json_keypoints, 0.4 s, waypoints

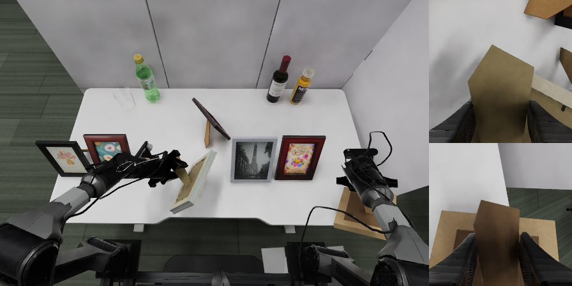R 210 -465 150, 8 -55 -83, -18 -83 53, 34. L 255 123 132, 25 -56 -79, 54 -59 60, 43. Camera 3 -5 848, 44 2 -90, 3 -100 -1
{"right": {"points": [200.8, -399.2, 249.9, 215.4, -442.8, 135.9, 205.4, -487.4, 164.3]}, "left": {"points": [224.5, 189.8, 226.5, 271.9, 103.9, 150.6, 237.8, 141.2, 113.1]}}

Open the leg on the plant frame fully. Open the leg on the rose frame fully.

{"right": {"points": [199.9, -374.4, 245.4, 211.4, -444.4, 148.1, 213.2, -459.4, 161.2]}, "left": {"points": [209.1, 187.8, 213.5, 233.5, 101.9, 132.8, 219.2, 110.5, 121.8]}}
